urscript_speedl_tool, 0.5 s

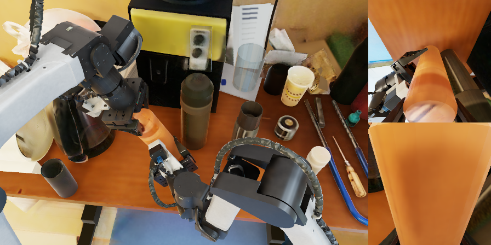R -41 655 403, -36 5 93, 86 -37 35, 61. L -89 526 390, 33 94 9, 17 -16 97, 60. Camera 735, 1 81 59, 100 -1 0

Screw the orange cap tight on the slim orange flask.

speedl(in_tool([0.000, 0.000, 0.000, 0.00, 0.00, 0.00]), a=5) # right
rq_move(202) # right
speedl(in_tool([0.003, -0.001, 0.028, 0.00, 0.01, 0.46]), a=5) # left
rq_move(95) # left
